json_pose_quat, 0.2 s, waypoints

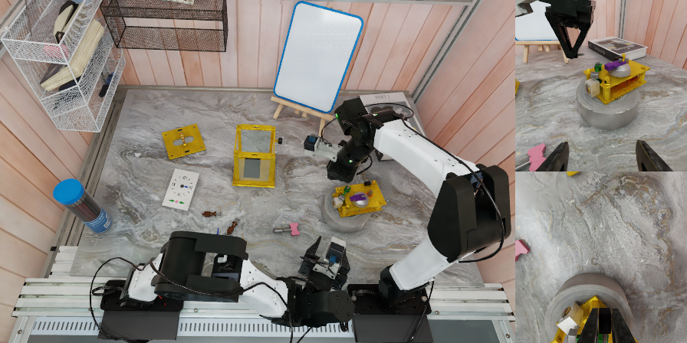R 301 -177 125, 11 18 -98, 90 -44 2, 9. L 107 -155 104, 90 -40 -16, -41 -91 0, 56. Camera -151 41 839, 54 -2 -84, 1 -100 2
{"right": {"position": [0.301, -0.177, 0.125], "rotation": [0.047, -0.844, -0.525, -0.097], "gripper": 0.009}, "left": {"position": [0.107, -0.155, 0.104], "rotation": [0.134, 0.745, -0.160, 0.633], "gripper": 0.056}}

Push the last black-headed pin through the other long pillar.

{"right": {"position": [0.216, -0.167, 0.121], "rotation": [0.091, -0.679, -0.722, -0.091], "gripper": 0.000}, "left": {"gripper": 0.057}}
